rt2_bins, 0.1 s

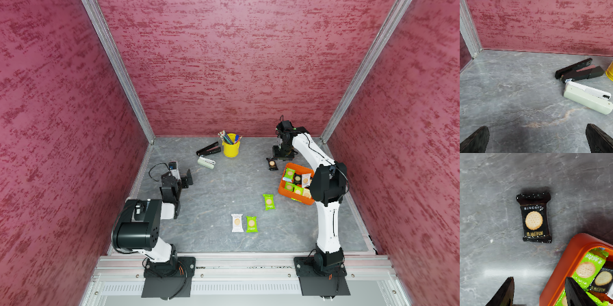R 478 -200 119, 23 2 -97, -1 -100 -3, 47. L 397 315 115, 96 5 -28, 7 -100 5, 92. Camera -131 74 893, 64 -1 -77, -1 -100 1

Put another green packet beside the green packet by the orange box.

0 120 124 130 128 128 124 122 128 128 128 128 128 128 0
